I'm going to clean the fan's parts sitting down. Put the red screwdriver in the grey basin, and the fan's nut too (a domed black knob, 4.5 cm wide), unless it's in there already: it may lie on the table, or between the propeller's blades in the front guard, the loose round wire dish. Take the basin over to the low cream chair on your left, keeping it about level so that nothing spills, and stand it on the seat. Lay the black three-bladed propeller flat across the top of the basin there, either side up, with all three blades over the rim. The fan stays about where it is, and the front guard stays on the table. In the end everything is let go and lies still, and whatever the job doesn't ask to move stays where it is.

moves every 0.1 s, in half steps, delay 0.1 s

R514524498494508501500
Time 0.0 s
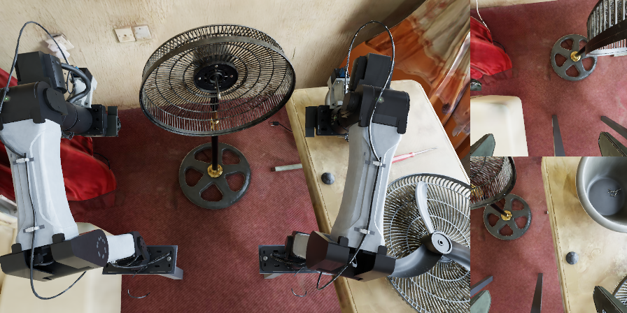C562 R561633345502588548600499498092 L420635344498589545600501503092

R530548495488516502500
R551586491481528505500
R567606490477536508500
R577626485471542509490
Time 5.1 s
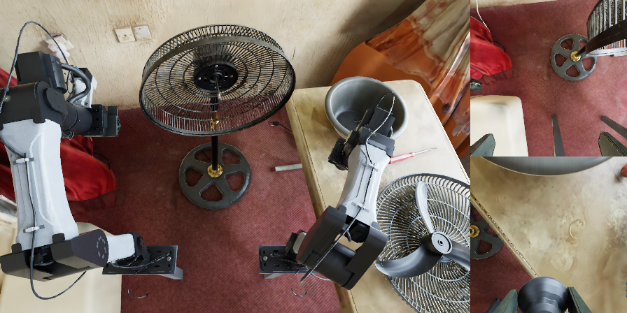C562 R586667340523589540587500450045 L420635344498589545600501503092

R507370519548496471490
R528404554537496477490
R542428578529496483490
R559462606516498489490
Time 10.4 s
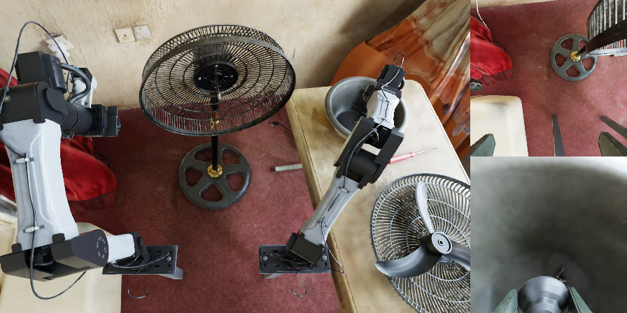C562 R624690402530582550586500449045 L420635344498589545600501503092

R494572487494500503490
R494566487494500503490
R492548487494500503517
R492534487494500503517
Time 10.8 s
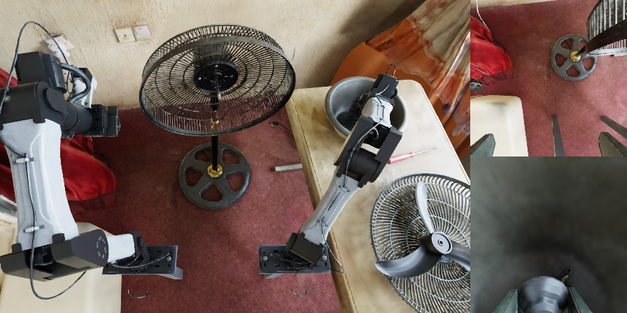C562 R624698402529582549586500449046 L420635344498589545600501503092

R494522489496500503515
R494520489
R494520489
R494520489
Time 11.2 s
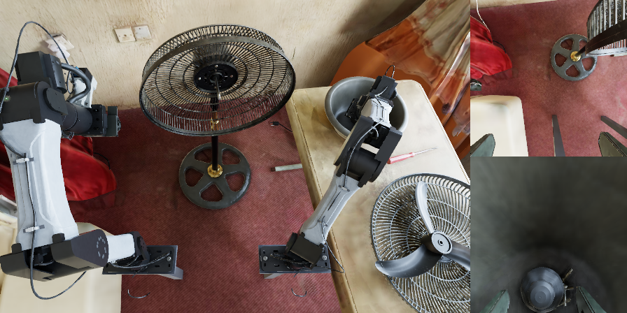C562 R624699402529582549586500449060 L420635344498589545600501503092

R497466494502500500500
R502414502506500497500
R506366501507502495500
R513320506515502491500
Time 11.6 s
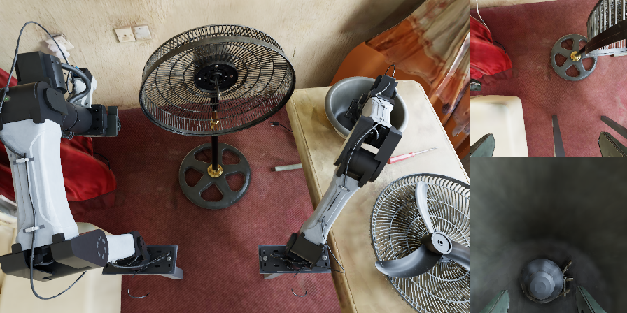C562 R623695401527585545586500449060 L420635344498589545600501503092

R526306487517508493500
R540300471519514493500
R567322440522528496500
R585348416524538498500
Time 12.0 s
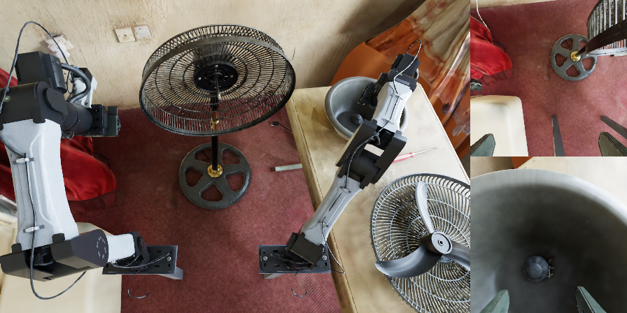C562 R630672397531584545582501443060 L420635344498589545600501503092

R595400394521548504492
R598436384518554509492
R589480381515558516494
R581514383514560520500
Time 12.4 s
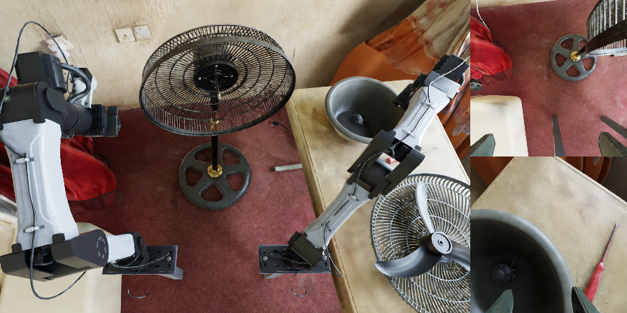C562 R649665378540582540562508422052 L420635344498589545600501503092

R566556401508558525500
R555582419507554527500
R535590453504540526500
R516612473501528528500
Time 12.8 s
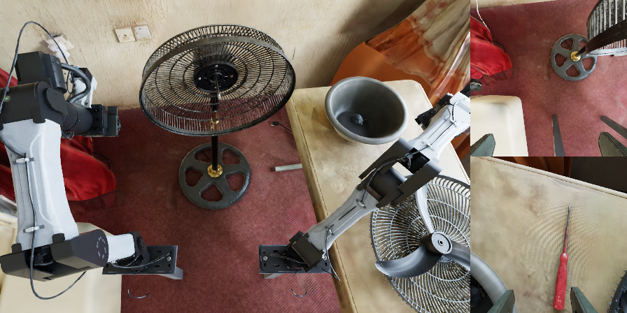C562 R661673363541585532536517408051 L420635344498589545600501503092

R500608488497514527500
R493586495497506521500
R491550497500502512500
R492524499501502508500
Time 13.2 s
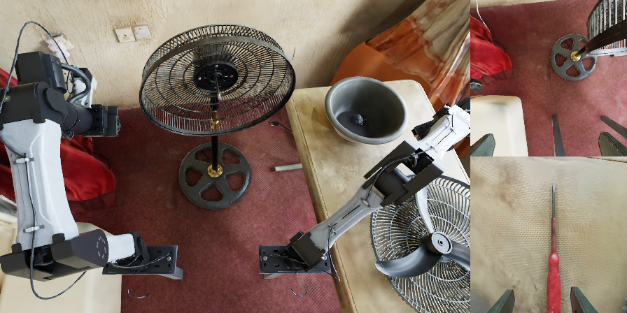C562 R662687361534590528528518406051 L420635344498589545600501503092

R492514499
R491514497
R493514497
R493514497
